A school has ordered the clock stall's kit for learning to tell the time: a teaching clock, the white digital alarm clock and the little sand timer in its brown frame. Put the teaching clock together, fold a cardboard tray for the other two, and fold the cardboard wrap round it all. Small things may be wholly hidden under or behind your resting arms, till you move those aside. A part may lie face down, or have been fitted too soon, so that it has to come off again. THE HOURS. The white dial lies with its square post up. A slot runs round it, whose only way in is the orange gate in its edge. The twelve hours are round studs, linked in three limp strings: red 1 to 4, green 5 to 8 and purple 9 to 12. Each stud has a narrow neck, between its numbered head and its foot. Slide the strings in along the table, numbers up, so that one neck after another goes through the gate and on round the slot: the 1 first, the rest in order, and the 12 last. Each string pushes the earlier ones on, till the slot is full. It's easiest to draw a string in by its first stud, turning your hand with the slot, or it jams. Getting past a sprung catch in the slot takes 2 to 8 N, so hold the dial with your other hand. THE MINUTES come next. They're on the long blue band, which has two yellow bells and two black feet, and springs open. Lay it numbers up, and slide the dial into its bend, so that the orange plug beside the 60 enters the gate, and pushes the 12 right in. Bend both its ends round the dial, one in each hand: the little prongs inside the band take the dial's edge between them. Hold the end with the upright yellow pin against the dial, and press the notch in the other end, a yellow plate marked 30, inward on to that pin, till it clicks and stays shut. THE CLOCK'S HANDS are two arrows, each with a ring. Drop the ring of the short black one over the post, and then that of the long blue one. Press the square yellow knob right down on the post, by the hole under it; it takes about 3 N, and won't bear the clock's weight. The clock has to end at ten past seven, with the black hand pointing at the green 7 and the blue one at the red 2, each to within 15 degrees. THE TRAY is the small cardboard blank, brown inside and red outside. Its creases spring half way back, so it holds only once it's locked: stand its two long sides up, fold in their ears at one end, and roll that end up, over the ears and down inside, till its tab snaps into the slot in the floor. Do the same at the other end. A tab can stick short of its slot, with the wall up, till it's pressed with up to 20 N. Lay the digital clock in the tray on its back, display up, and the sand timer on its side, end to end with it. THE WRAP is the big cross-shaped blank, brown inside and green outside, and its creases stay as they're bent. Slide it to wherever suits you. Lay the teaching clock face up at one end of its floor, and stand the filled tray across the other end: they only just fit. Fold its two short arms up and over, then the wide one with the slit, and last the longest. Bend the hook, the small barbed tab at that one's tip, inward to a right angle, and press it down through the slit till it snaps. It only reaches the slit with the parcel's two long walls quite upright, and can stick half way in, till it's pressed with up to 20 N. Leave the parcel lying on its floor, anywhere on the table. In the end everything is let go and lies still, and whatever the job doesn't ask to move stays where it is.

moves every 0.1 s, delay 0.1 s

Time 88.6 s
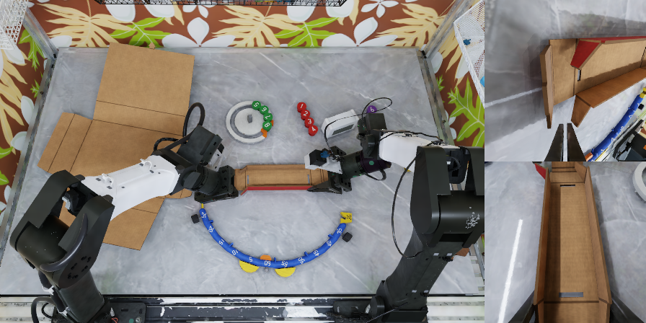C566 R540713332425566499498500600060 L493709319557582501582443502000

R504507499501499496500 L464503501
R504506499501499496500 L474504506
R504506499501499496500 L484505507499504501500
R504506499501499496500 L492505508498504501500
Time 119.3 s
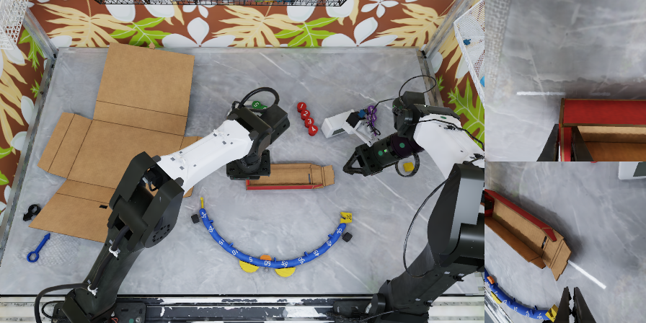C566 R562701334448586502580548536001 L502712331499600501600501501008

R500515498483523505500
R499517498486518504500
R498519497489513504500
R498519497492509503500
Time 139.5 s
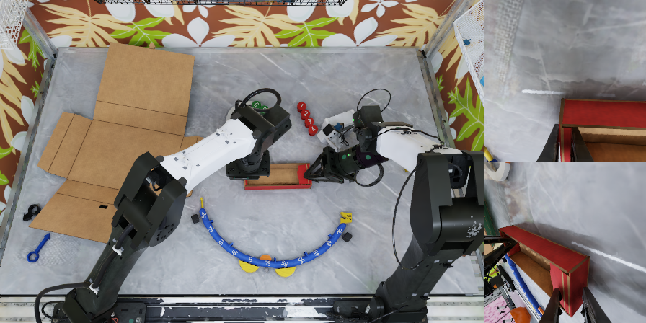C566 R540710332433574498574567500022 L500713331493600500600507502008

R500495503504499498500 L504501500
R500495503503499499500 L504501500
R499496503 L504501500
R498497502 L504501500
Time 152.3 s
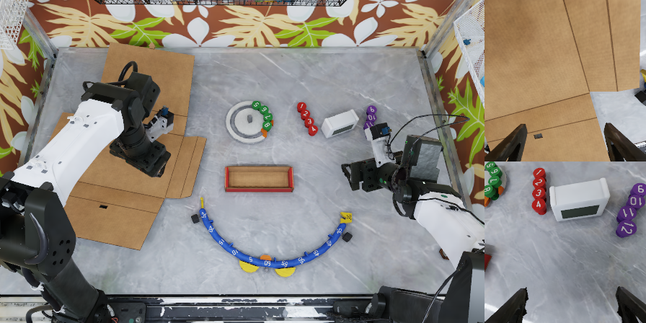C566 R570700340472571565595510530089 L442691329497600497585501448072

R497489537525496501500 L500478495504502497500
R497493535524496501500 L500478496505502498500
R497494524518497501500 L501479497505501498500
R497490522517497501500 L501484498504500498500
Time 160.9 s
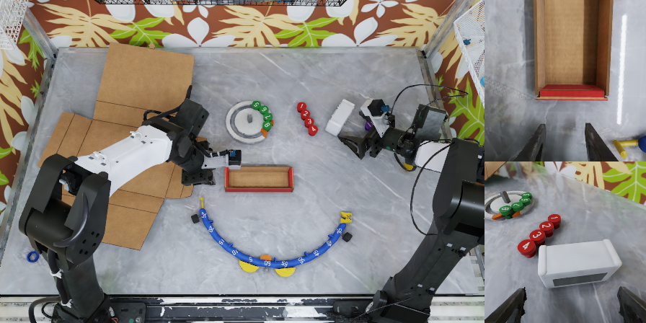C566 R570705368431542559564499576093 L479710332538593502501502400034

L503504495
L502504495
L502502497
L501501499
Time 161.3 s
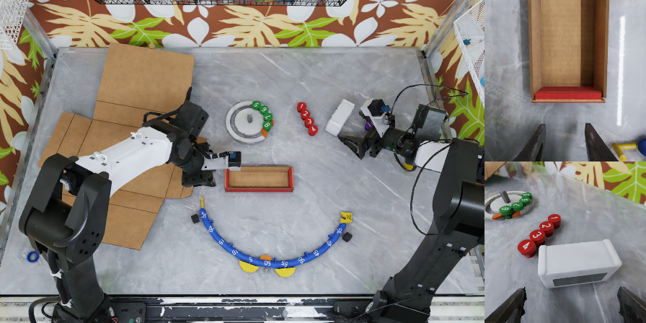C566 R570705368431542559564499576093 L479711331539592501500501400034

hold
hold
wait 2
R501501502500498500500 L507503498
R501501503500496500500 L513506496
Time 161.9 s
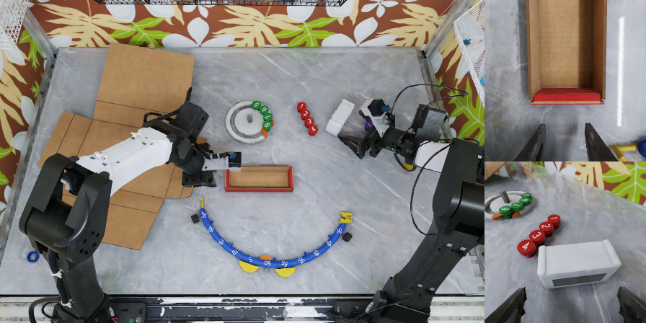C566 R570706368431542559564499577093 L480712330540592500499501400034

R502501505500493500500 L518505497
R501499505500491500500 L518503499
R500499504500490500500 L519499503
R499500501499490501500 L522496507502496500500
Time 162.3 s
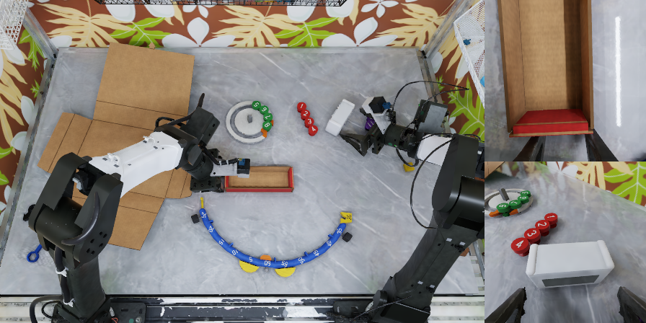C566 R571706371428542555560497580093 L485714328540592498497499400034

R498501497499493501500 L525496508502497500500
R497501495498495501500 L523495508502496501500
R496500494498497501500 L518496509502496501500
R497499497499497501500 L513496509502496501500
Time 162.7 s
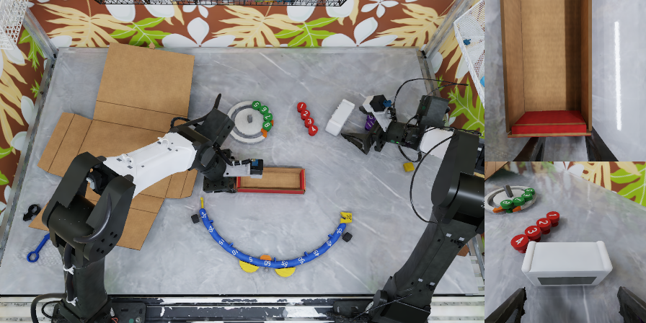C566 R571707371426543551556498583093 L494714327540591498496499400034

R497497499 L510496509502496501500
R497497499 L510496509502496502500
R498497499 L510496508502496502500
R498498499 L507496507502496502500
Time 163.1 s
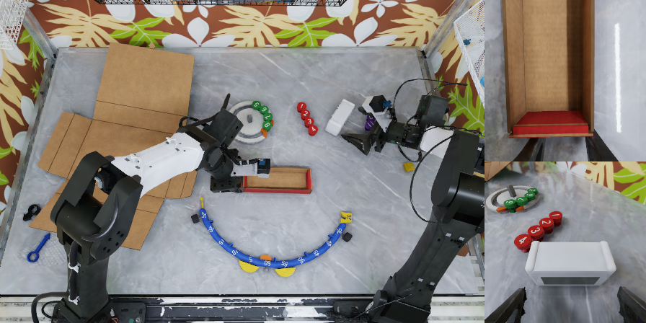C566 R571707370425542550555498584093 L497714328541591498496499400034

L505496507501496502500
L505496507501496502500
L505496508502497502500
L502496506502497502500
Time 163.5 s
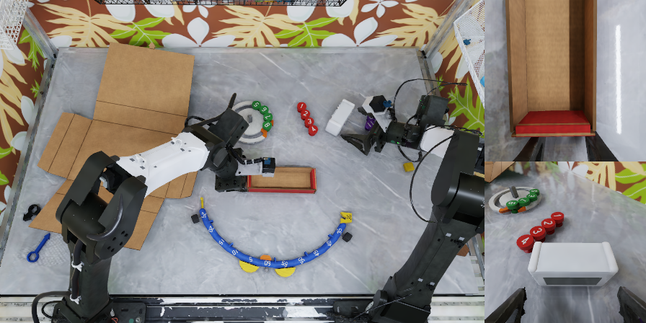C566 R571706370424542550554499584093 L500714328541591498497500400034

L500496505501497502500
L499496506501497502500
L499496506501497502500
L499497506501497502500
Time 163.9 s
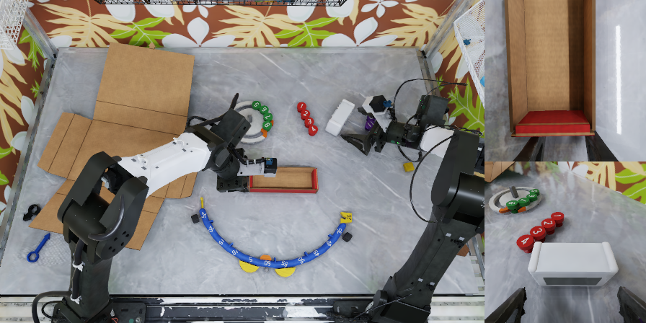C566 R571706370424542550554499584093 L500713328540591499497500400034

L498498505501497501500
L498499503
L498500501
hold
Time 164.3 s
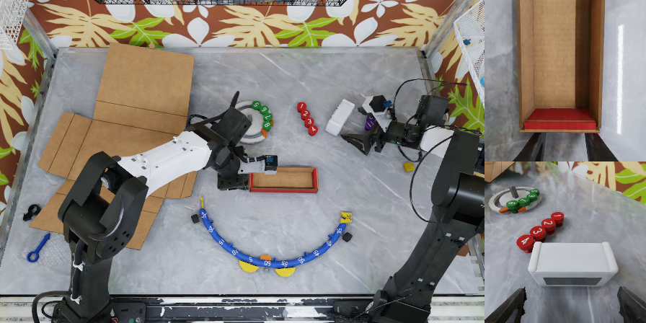C566 R571706370424542550554499584093 L500713329540592500500501400034

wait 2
R497500502 L491496500
R494501504500501501500 L482492500
R494501505 L470485499500501501510
R493502505 L460477500501502501510
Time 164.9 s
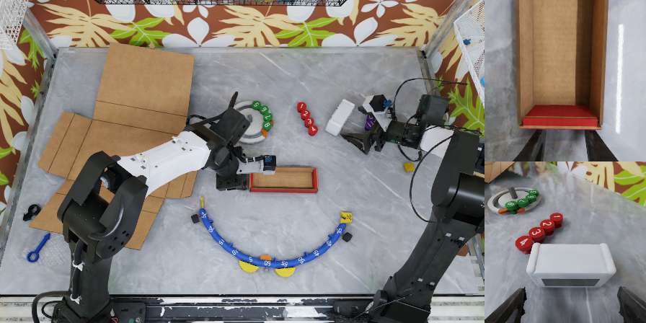C566 R570705372424541551555498584093 L495713330538593499501499400041

R493504503 L458469501502502500506
R494506503 L458468499502504500511
R495507503 L458471496501504500511
R495508503 L459474494500505501506
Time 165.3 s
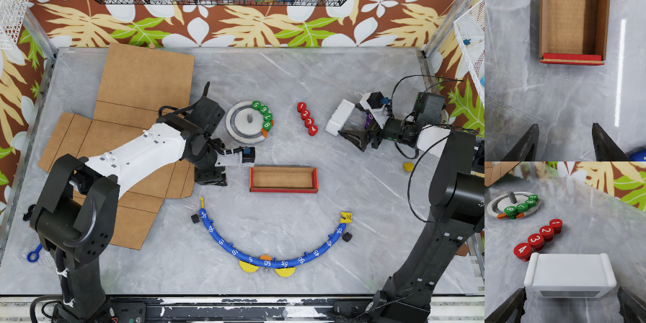C566 R569705373424540551554497584093 L483706332537593502502501400054

R496508503 L458474492499505501511
R496508503 L459474492499505500511
R497508503 L462474492500505500506
R499507503 L473478491500505499500
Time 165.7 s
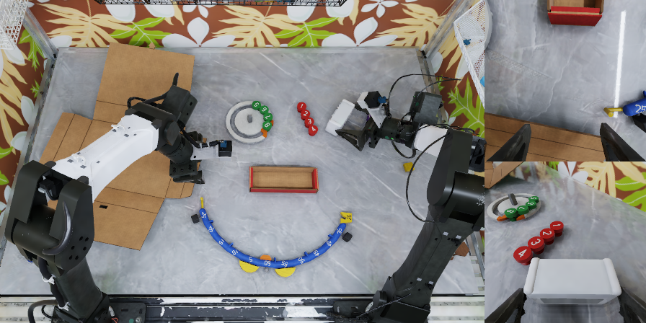C566 R567705373423540550554498584093 L469700333534594501502500400064

R500508502 L479480491500506499511
R501508502 L483482492500505499511
R501507502 L483482494501504498506
R501508501 L485480497502503498500
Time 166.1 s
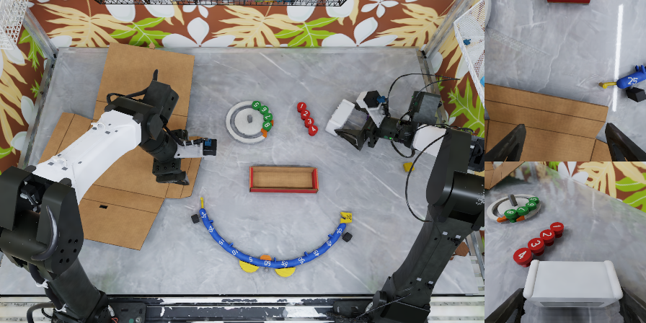C566 R567705373423540550554499584093 L462697331533595499500499400074

R501506501 L488480498502504497500
R500504501 L491481498502504497500
R500502500 L493483498502503497500
L494483497502503497500
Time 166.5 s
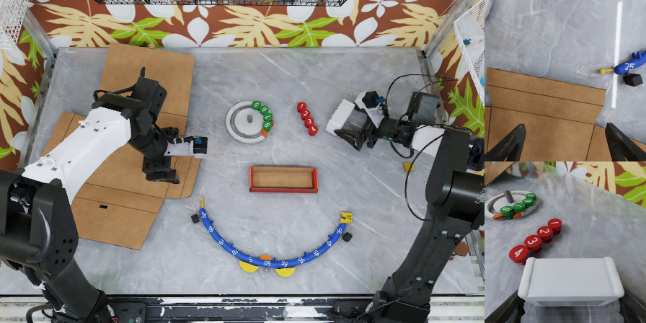C566 R567707374424541551555499583093 L458695331532595499500499400074

L494483498502503497500
L494482499503503497500
L496483499503502497500
L499485498503502497500
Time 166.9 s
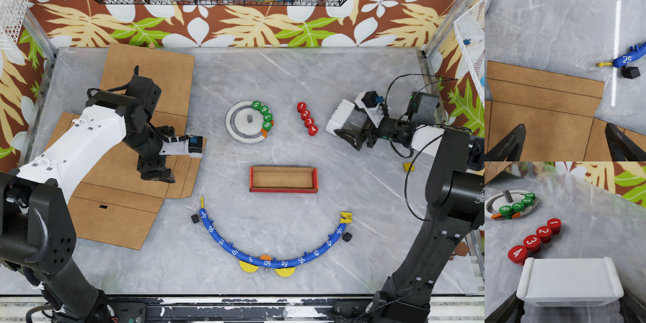C566 R567707374425541551555499583093 L456694331532595498499498400074

R500501499500500500495 L501486498503502497500
R500501499500500500495 L501487498503502497500
L501487499503502497500
L501488499502502497500
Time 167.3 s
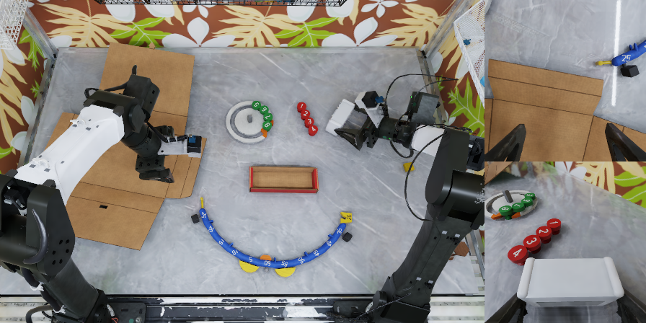C566 R567707374425541551555498583088 L456693331532595499498500400074

L501490499502501497500
L501493499
R500501499500500500471 L501497499
R500500499500500500471
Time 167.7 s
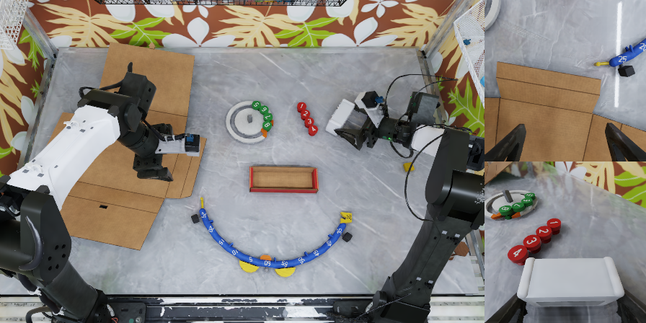C566 R567707374425541551555498583085 L456690331534594501497502400074

R500500499500500500475
R500500499500500500475
R500500499500500500475
hold
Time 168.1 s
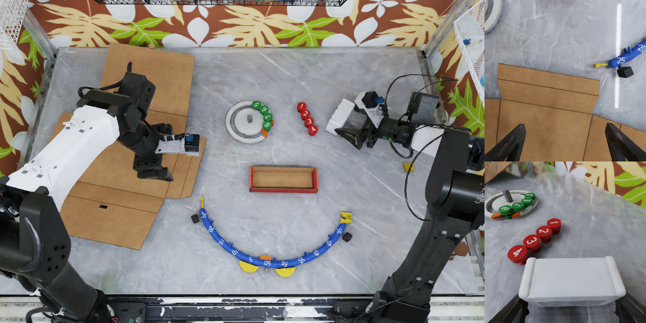C566 R567707374425541551555498583085 L456690331535594500497501400074

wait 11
R500500500
R500495500
R500490500
R500479500
R500468500
R493465494493502498490
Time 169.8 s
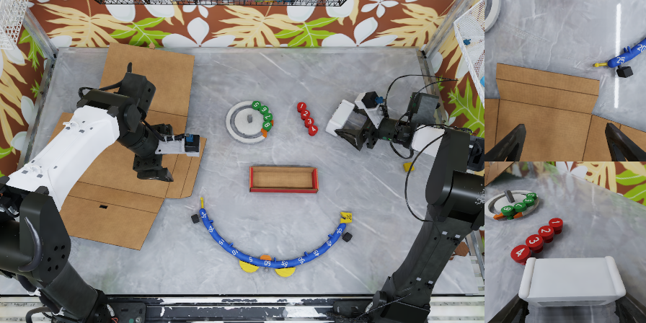C566 R567706372424543549556502583085 L456690331535594500497501400074

R486462491489503495490
R479463487484504493490
R476466484481506492490
R478470483479508491490
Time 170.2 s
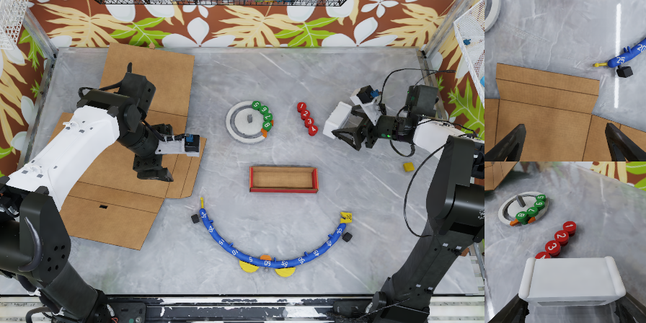C566 R559699365429557541558515580085 L456690331535594500497501400074

R481472483479510491490
R482471484479511490490
R482470484480512490490
R482469484480512489490
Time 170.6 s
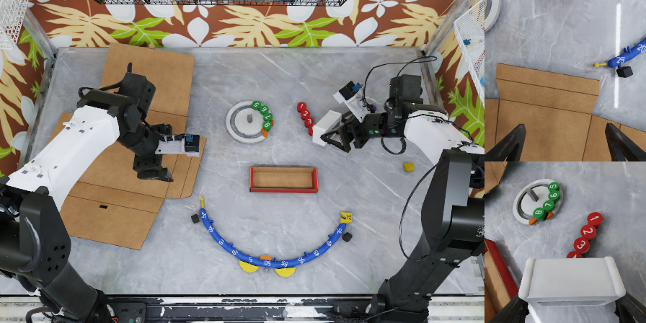C566 R552696359437571531565526571085 L456690331535594500497501400074

R482469483481513489490
R482469483481514489490
R482470481481515488490
R482469481482516488490
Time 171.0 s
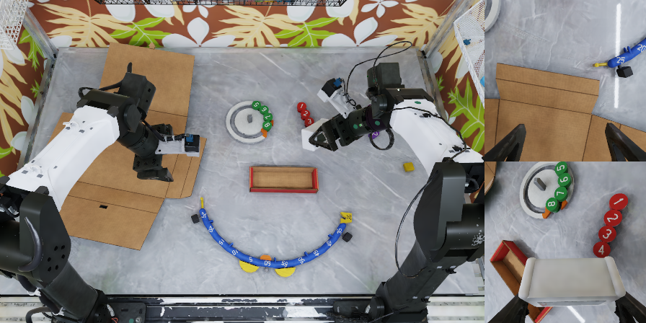C566 R545691352449584518575533557085 L456690331535594500497501400074

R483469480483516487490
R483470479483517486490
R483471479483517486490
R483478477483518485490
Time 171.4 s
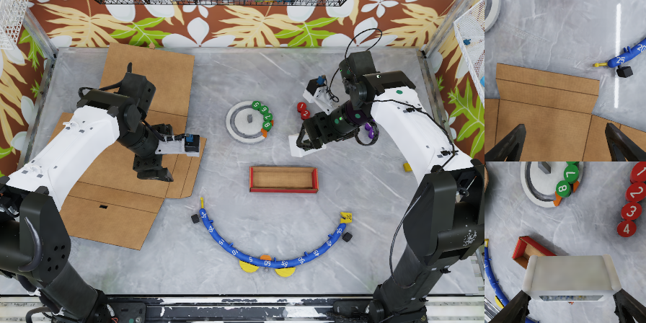C566 R536682345464593506586531540060 L456690331535594500497501400074

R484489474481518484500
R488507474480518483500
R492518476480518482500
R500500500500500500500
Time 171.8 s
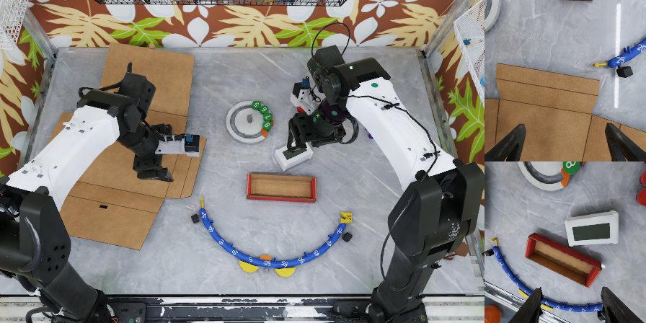C566 R530683337477597493594524524060 L456690331535594500497501400074

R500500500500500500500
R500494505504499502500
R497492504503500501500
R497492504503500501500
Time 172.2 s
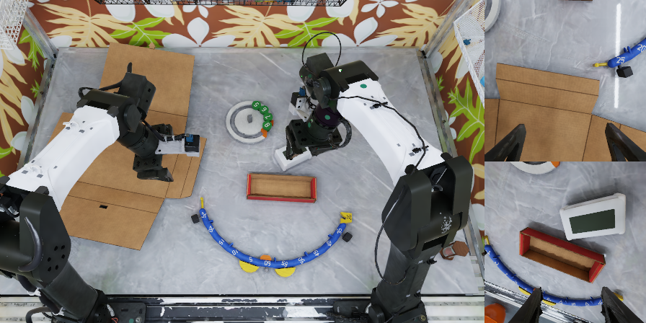C566 R531686336478597490594524523060 L456690331535594500497501400074

R497492504503500501500
R497498518506495498516
R496503532509491494516
R496504530509492494509
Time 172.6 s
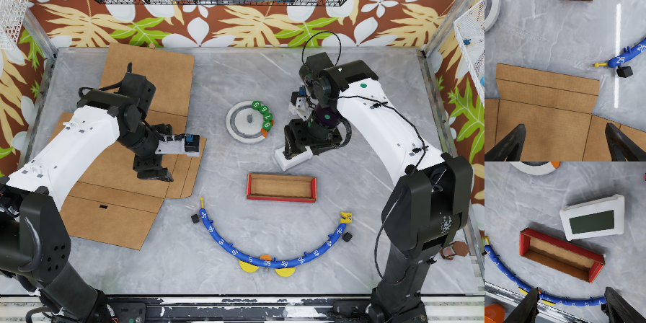C566 R530685340480598494594521527075 L456690331535594500497501400074

R498516526508490492517
R501521519507490491517
R500523522508490491509
R500518519507492494500
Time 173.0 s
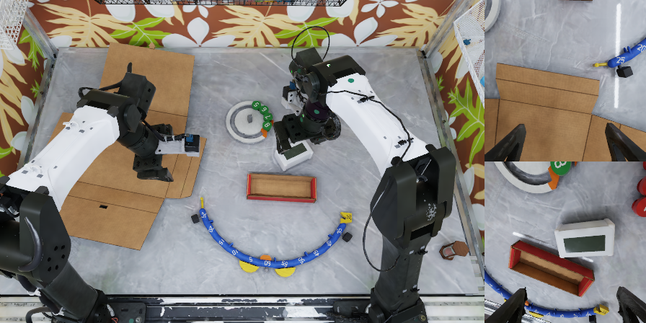C566 R530691344488599497593512536091 L456690331535594500497501400074

R500517515506493495500
R500516512506494495500
R500517509505494495500
R499517508504494496500
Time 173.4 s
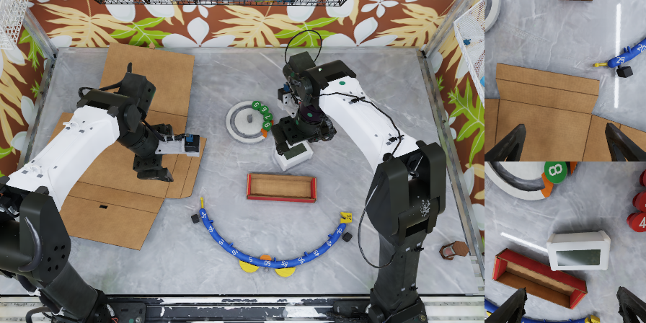C566 R530694346492600500591507540092 L456690331535594500497501400074

R499515509504495496500
R499515509504496496500
R499515508504496496500
R499515507503496496500
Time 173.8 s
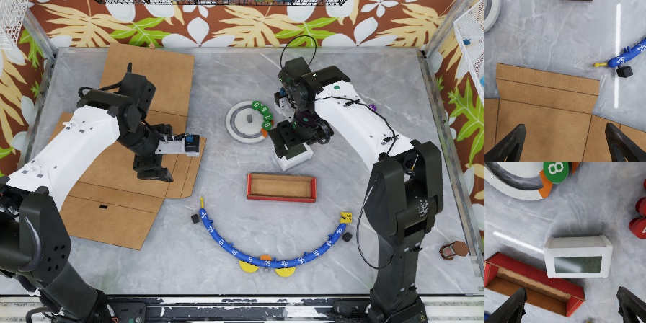C566 R530697346496600501590503544092 L456690331535594500497501400074

R499512508503496497500
R499509508503497498500
R499507507502498499500
R499506506
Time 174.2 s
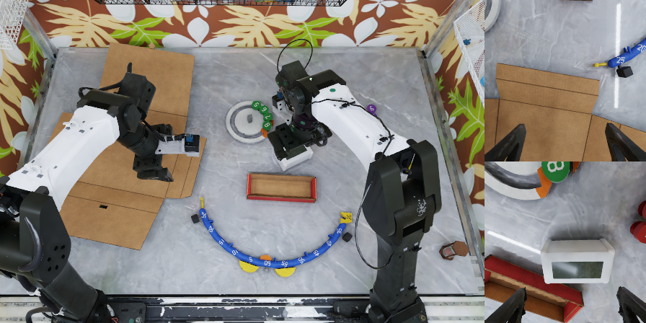C566 R530699347497600503589502545092 L456690331535594500497501400074

R499505505
R499505505
R499504504
R499503503
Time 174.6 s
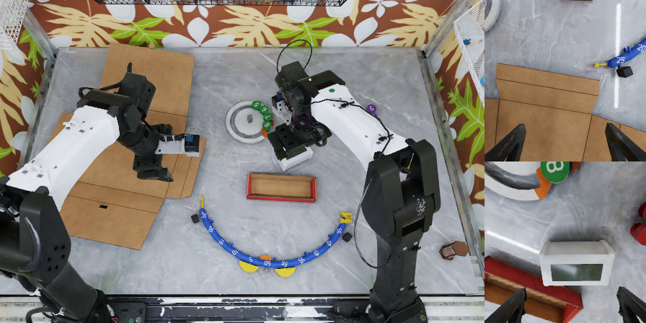C566 R530700347498600503589501546092 L456690331535594500497501400074

R499501502
R499499502
hold
hold
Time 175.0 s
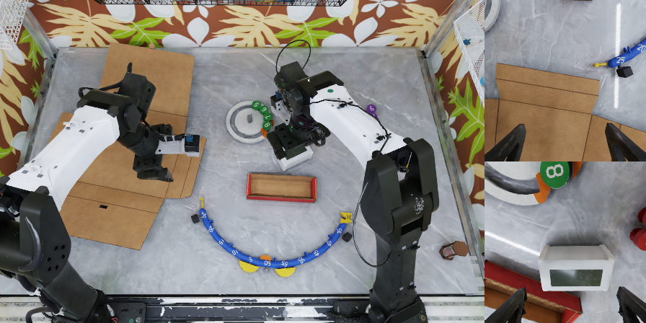C566 R530700348497600503589501546092 L456690331535594500497501400074

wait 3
R502502501499500499500
R505505502498501499500
R505507501
R505507499
R503507499
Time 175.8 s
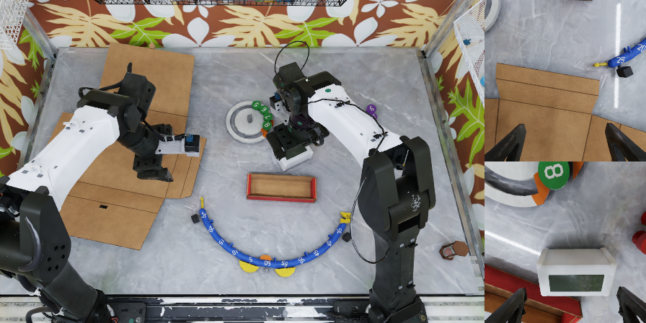C566 R530702348498600502589501546092 L456690331535594500497501400074

R503508499
R503511499
R504514498
R504513498
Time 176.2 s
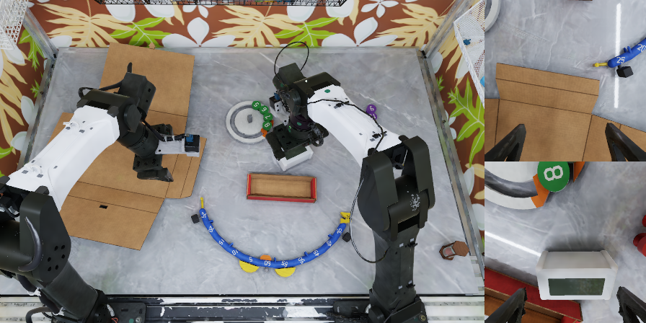C566 R530704349498600503589501547092 L456690331535594500497501400074

R504513498
R503513498
R504511498
R504510498
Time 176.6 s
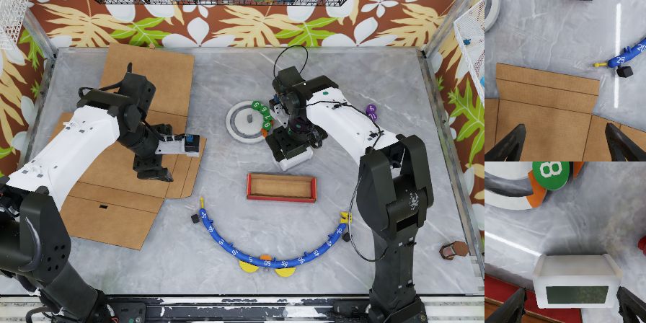C566 R530705349499600503588500547092 L456690331535594500497501400074

R504511496
R504511496
R504511496
R503511496
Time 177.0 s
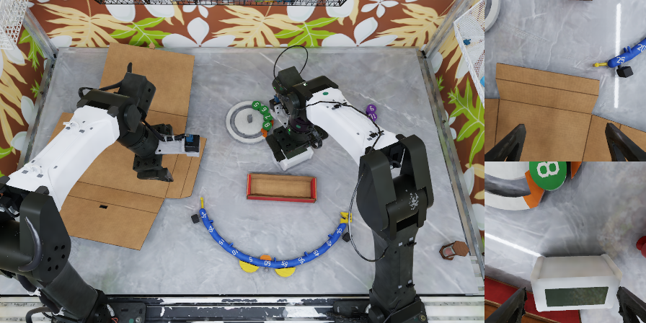C566 R530706349500600504588499547092 L456690331535594500497501400074

R503511495
R502510495497500501496
R501510494497500501500
R500509494496500501500
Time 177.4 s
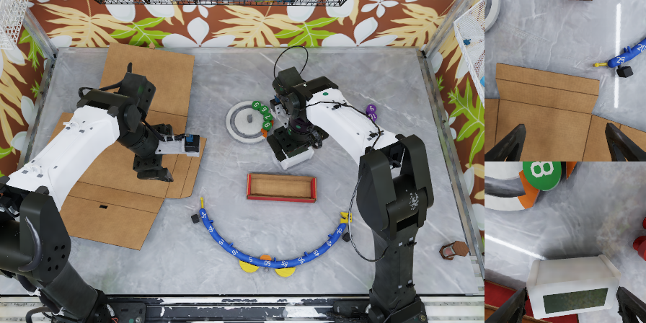C566 R531706349501600504588497547088 L456690331535594500497501400074

R499509494496500502500
R499509493496500502500
R499509493496500502500
R498508493496500502461
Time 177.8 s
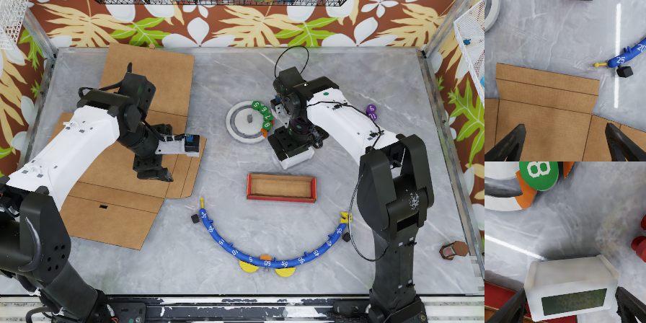C566 R531709348500600502588499547086 L456690331535594500497501400074

R499501498499500501461
R499496501501500500465
R499496501501500500465
R499496501501500500466
R500496501
R500496501
R500496501
R500496501
R500496501
R500497501
R500497501
R500497501
R500497501
R500497501
R500497501
R500497501
R500497501
R500498501
R500499500
R500493500
R500487500
R500475500
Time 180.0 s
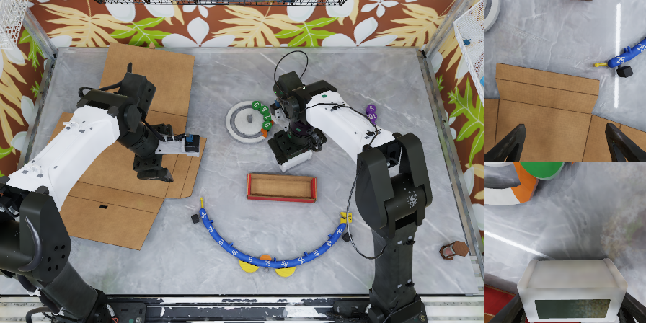C566 R531709348500600500588500547085 L456690331535594500497501400074

R500465502
R499458493504508501490
R499457483505516501490
R499467468505522500490
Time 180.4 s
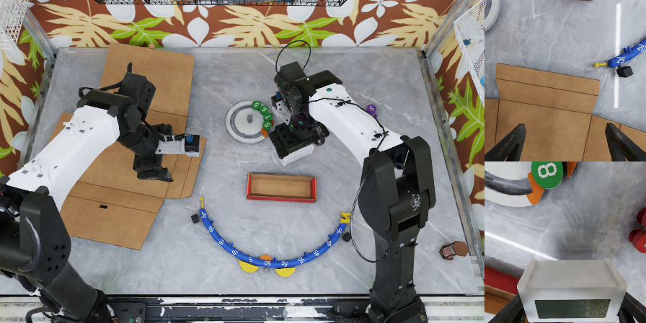C566 R531698348498600505591500542085 L456690331535594500497501400074

R498480460505525500490
R497496459505525499490
R497504469506524500490
R497506480507522500490
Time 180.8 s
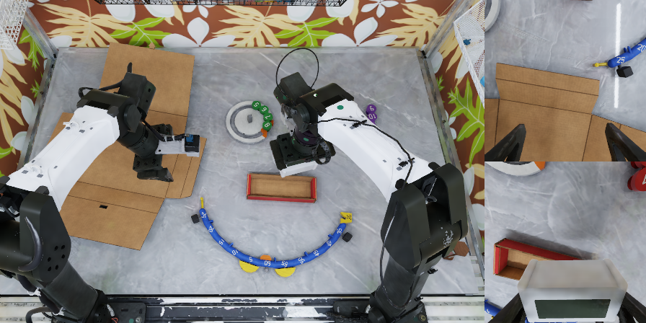C566 R530692332499600506597500522085 L456690331535594500497501400074

R498505493507517500490
R499506498507514500490
R499508499507512500490
R500510496506511500490
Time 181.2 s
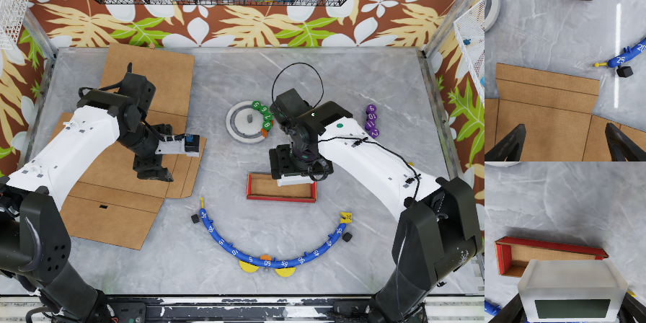C566 R529694328499600510600500508085 L456690331535594500497501400074

R499509497506509500490
R499507499506508500490
R499506500506507500490
R500507499506507500490
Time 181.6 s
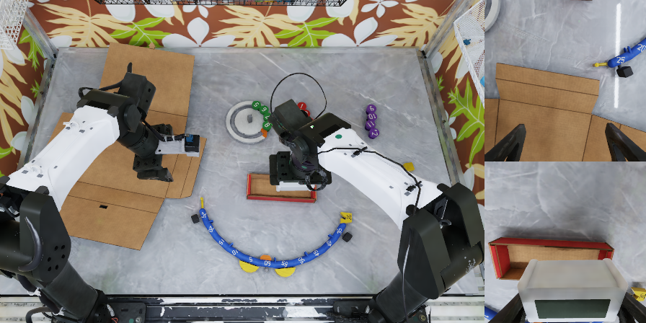C566 R529696325499599512600501501085 L456690331535594500497501400074

R500507498505507500490
R500505500505505499490
R500503503504504499490
R501502505504502499490
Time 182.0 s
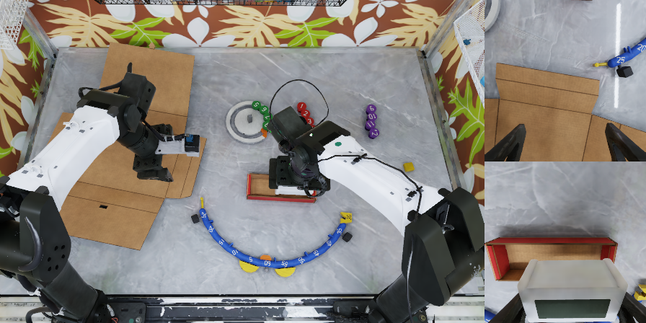C566 R528697323499599513600501496085 L456690331535594500497501400074

R502502505504502499490
R502502504504501498490
R502502504503501498490
R502501503503501498490
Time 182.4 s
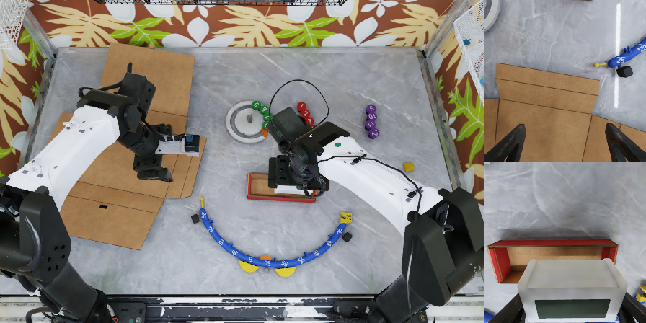C566 R529697324500599515600501495085 L456690331535594500497501400074

R501501502
hold
hold
hold
